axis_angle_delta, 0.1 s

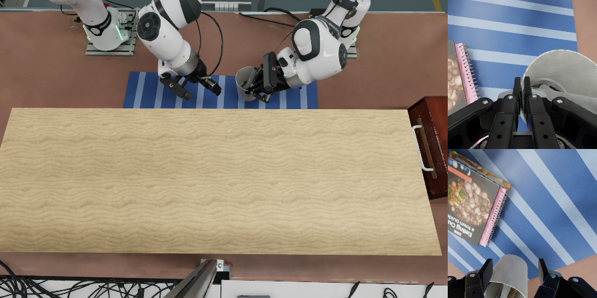R 367 -24 201, -7 39 -92, -69 -69 -24, 61. L 346 112 151, -10 -71 -70, -99 0 14, 7. Camera 880 27 1034, -32 -1 -95, -1 100 -1

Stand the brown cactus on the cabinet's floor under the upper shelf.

right position: 3.4 -3.4 -2.2; rotation: -0.82 -0.48 0.32 23.0; gripper: 6.7
left position: 3.9 0.1 5.7; rotation: -0.15 0.00 0.99 3.5; gripper: 0.0
